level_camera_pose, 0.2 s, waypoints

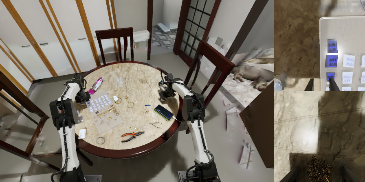R 212 785 665, -14 95 27, 89 0 45, 63. L -419 760 601, -10 98 16, 86 1 51, 22. Camera 799, -1 72 69, 100 2 0
R553696416486595527589500545063 L395690400490598516586501551022

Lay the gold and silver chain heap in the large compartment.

R553697416486595526589500545053 L395690401490598517586500551023
